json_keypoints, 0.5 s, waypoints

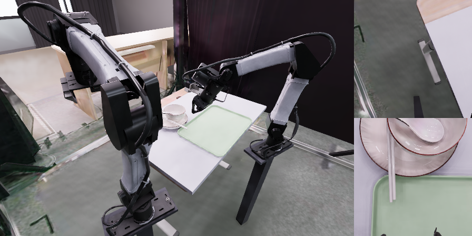R 274 -74 162, 47 19 -86, 36 -93 -1, 36. L 278 346 337, 47 -3 -88, -3 -100 1, 92. Camera -321 368 614, 72 -41 -56, -49 -87 0
{"right": {"points": [217.7, -96.0, 265.0, 264.2, -47.5, 161.8, 284.3, -99.9, 161.4]}, "left": {"points": [221.1, 348.9, 443.0, 275.9, 289.8, 338.0, 279.5, 401.5, 336.5]}}

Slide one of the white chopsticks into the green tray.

{"right": {"points": [218.1, -69.3, 231.5, 264.2, -20.3, 128.3, 285.4, -71.4, 128.3]}}
